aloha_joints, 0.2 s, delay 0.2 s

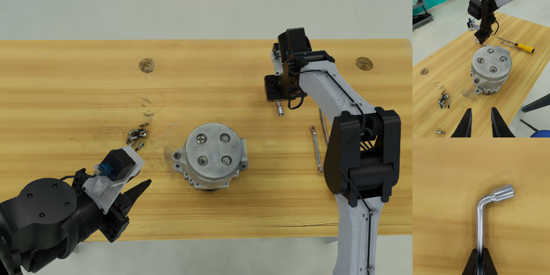R joints 6 137 111 -45 0 1, 535 -253 18, 31 4 -95, 8 -100 -1, 9. L joints -52 57 57 -32 -7 2, 218 65 282, 62 -59 -52, -73 -67 -10, 24. Camera 59 -40 795, 41 -1 -91, -3 -100 0
[-0.905, 0.988, 1.002, -0.564, -0.118, 0.040, 0.26, 0.100, 2.398, 1.936, -0.787, -0.001, 0.018, 0.09]

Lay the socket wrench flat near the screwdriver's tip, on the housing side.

[-0.905, 0.988, 1.002, -0.564, -0.118, 0.040, 0.25, 0.096, 2.407, 1.940, -0.769, 0.012, 0.020, 0.00]
